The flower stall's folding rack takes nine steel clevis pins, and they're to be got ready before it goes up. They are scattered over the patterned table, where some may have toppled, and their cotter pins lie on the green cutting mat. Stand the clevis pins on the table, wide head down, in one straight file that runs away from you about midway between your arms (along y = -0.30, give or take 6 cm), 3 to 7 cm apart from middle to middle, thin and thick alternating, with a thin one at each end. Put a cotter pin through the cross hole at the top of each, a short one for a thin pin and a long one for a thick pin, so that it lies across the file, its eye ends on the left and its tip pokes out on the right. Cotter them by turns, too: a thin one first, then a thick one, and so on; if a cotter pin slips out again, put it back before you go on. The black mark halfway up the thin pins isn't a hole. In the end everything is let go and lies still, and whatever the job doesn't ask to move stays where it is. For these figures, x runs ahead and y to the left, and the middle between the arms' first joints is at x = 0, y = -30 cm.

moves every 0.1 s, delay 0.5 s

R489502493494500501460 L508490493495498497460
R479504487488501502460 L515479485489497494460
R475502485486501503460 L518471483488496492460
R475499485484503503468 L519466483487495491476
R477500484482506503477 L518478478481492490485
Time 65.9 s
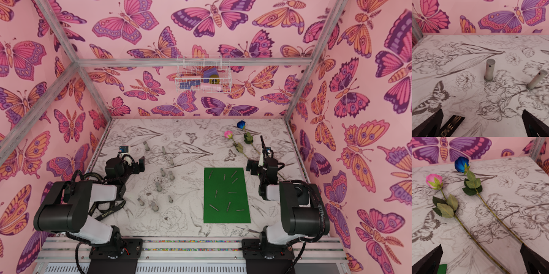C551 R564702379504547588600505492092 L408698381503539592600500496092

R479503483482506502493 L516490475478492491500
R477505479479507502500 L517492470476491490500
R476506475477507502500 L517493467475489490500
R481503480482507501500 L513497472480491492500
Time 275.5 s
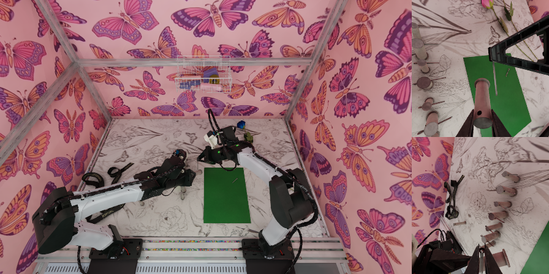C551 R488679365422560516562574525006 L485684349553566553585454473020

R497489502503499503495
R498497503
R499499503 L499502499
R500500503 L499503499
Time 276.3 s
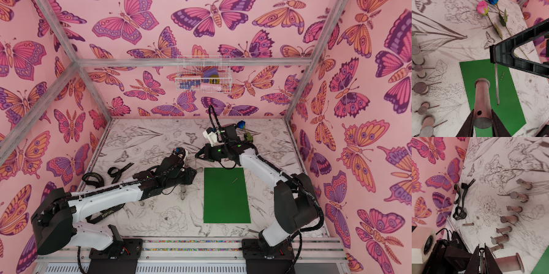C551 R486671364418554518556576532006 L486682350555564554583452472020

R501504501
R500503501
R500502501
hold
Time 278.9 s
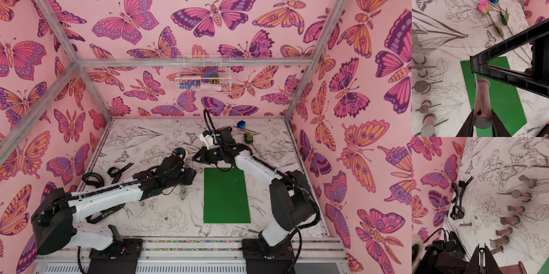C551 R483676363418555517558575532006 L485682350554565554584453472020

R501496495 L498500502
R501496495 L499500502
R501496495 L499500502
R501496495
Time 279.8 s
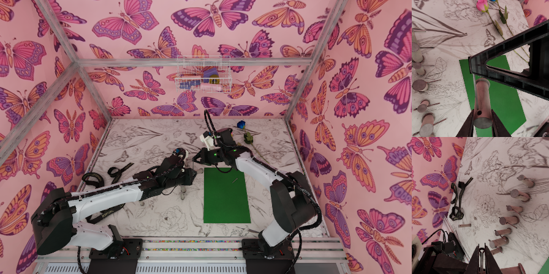C551 R483676363418555519558575532006 L486682349555565553583453472020

hold
hold
hold
hold
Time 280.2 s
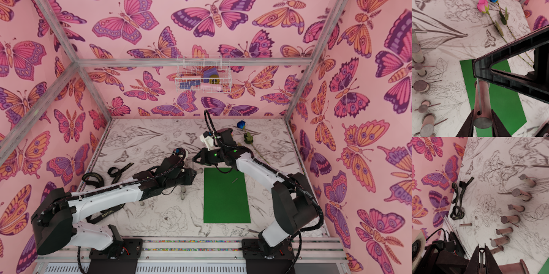C551 R483676362418555518558575532006 L485682350554565553584453472020

hold
R501499500503499500495 L500502499501502501490
R501498500505497499495 L499502499502504503490
R500498499507496499495 L499502499504505504490
R500498498508496498495 L499503499505506505490
R500498498509496498495 L499503498505507505490
R499498498509496498495 L499503498505507506490
R499499498509496498495 L499504498505507506490
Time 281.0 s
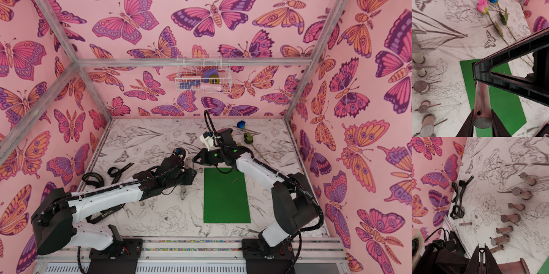C551 R483676361418555517557575533006 L486682350554565554584453471020

R498499498509496498495 L498504498505507506490
R498500497510496497495 L498504498505507506490
R498500497510496497495 L498504498505507506490
R498500497510496497495 L498504498505507506490
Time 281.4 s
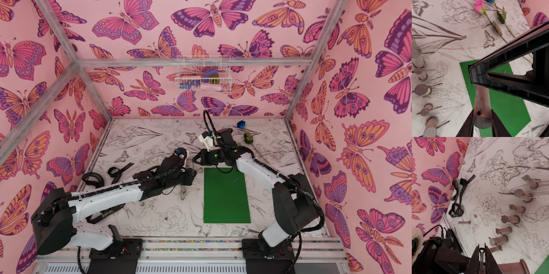C551 R483675361418554517556572541006 L486682350555564554584458465020

R498500498510496497495 L498504498505507506490
R498502496507497498495 L498504498504506505490
R499505494505499498495 L498504498502504503490
R500506493504500499495 L498504498501503502490
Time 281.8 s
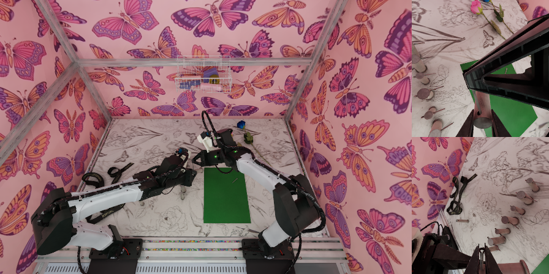C551 R483675360418554517555568548006 L486682350555564554583464459020

R500505494504500499495 L498504498
R500502498504501500495 L498504498
R499501500505501500495 L499503498
R499501499505502500495 L499502498
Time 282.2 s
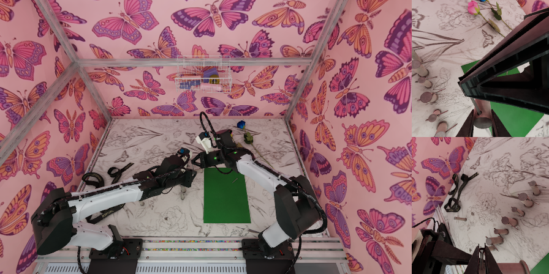C551 R482675358418555516554565554006 L486682350554564554583469453020

R499500499504502500495
R499498502504502501495
R499496504504502501495
R498497504503502501495
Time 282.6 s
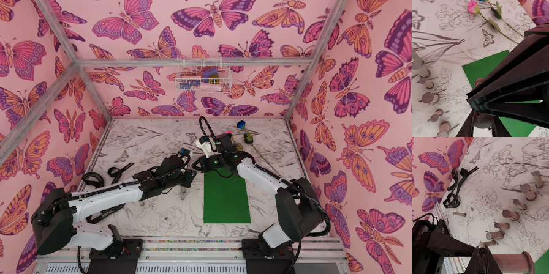C551 R483678355418556515554565554006 L485683349555565553582470452020

R499497504503502501495
R499497504503502501495
R499498504
R499498504
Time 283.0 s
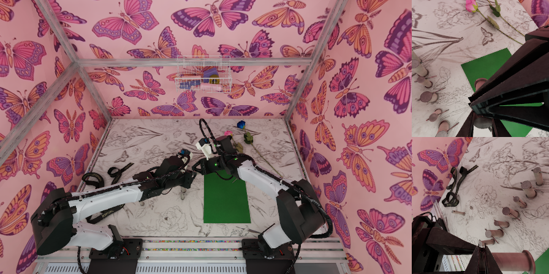C551 R483679353418556516554564555006 L485683349555565553582470451020

R499499503
R500499502
hold
hold
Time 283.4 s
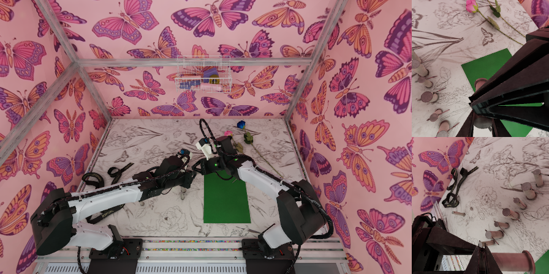C551 R483678354418555517554563555006 L485683349555565553582470451020

hold
R500501500499500499514
R500501500499500499513
R500501500500500499510
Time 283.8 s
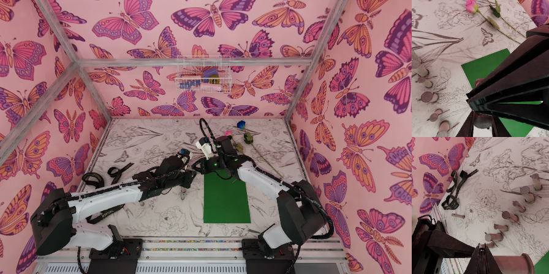C551 R483678355418554519554563556006 L485683349555565553582470451020

hold
hold
hold
R514494499497501498500
R528488499495502497500
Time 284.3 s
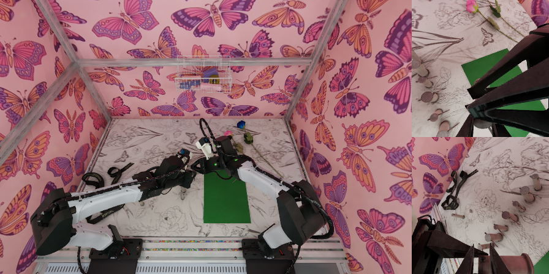C551 R483678355418554519554563556018 L485683349555565553582470452020

R528486498495502498500
R527493499491504496500
R522505498486505493500
R523515498481508491500 L498500495494495499490
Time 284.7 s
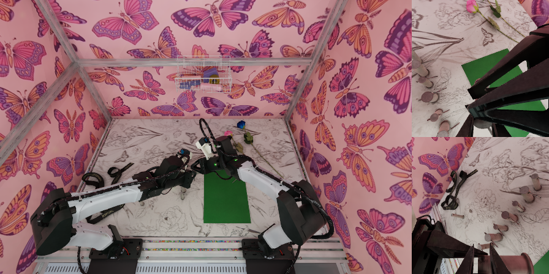C551 R483678354419555519555563555018 L485683349555565553582470452020

R525521501479511489500 L496500489487491498490
R528526503478514488500 L493500485482487498490
R528529503477515487500 L494497482480485498490
R529528503478516486500 L495495481479484497490
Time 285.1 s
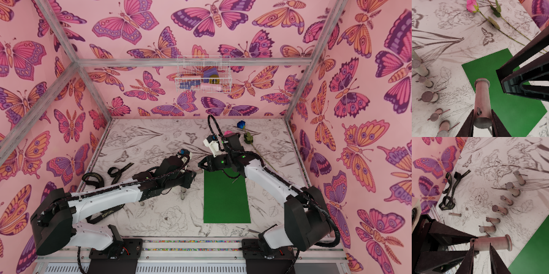C551 R492675355422560520561563547018 L485683349555565553582470452020

R529526504479517486500 L493497480478482498490
R530526503480518486500 L490501479478481499490
R531526503480519486500 L489502478478481501490
R531526503480520485500 L488503478478480502490
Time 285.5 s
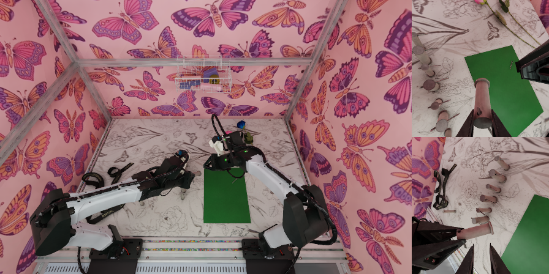C551 R499680355431570517571564529018 L483684346550571549586463465020

R531526503481520485500 L488503478478480502490
R531525503482521485500 L488505478478479503490
R532526502483522485500 L487508477477479505490
R532525502484522485500 L486510475478478507490
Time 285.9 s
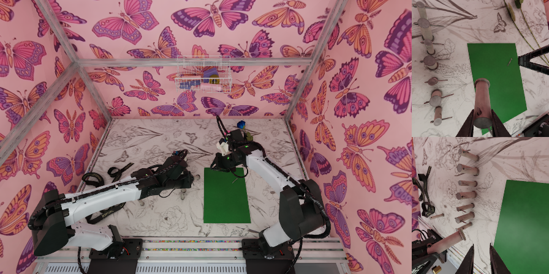C551 R507686357443581514582557506018 L482682341545578543589456487020

R533525502484523484500 L486512475478477509490
R533525502485523484500 L484513474480477512490
R533525502486523484500 L482513475482476514490
R534525501487524484500 L481512476483475515490
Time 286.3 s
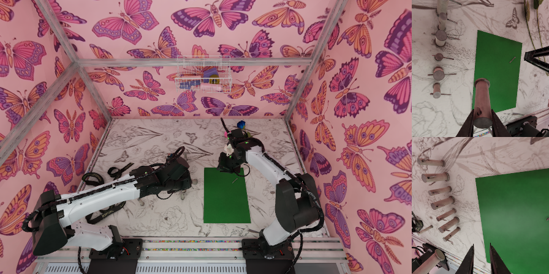C551 R514692358456589511588545482018 L480680336540584537588453512020

R534524501488524483500 L479512476483475516490
R534524501489524483500 L478511476483474516490
R534524501489525483500 L476511476483474516490
R533527500490523483500 L475511474482475516490
